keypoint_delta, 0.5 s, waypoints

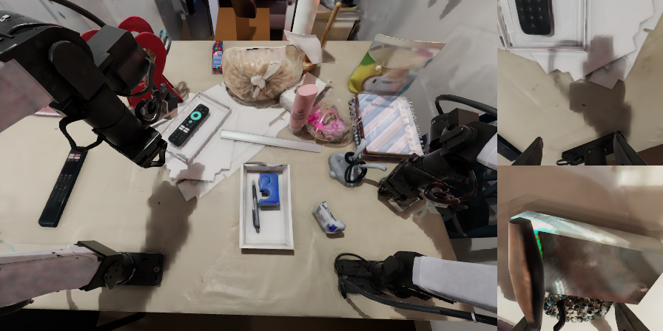R 377 536 164, -4 100 3, -73 -1 -68, 60. L -219 390 187, -1 100 -1, 84 0 -54, 60. Camera 550, -1 92 38, 100 1 0

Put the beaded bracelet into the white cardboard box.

R502500502494500493508501505 L500500500504500498496500503
